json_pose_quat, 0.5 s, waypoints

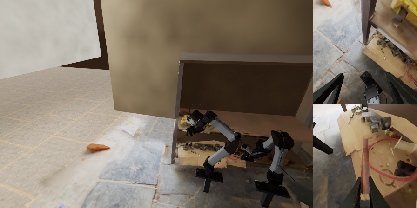R 275 -76 189, 11 77 -63, 96 -25 -15, 18. L 90 393 496, 32 39 -86, 76 -65 -2, 92. Camera -971 384 1232, 87 25 -42, 28 -96 0
{"right": {"position": [0.275, -0.076, 0.189], "rotation": [0.313, -0.733, -0.525, -0.298], "gripper": 0.018}, "left": {"position": [0.090, 0.393, 0.496], "rotation": [0.117, -0.877, -0.402, -0.234], "gripper": 0.092}}

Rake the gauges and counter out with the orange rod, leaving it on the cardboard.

{"right": {"position": [0.286, -0.014, 0.193], "rotation": [0.318, -0.714, -0.537, -0.317], "gripper": 0.000}}
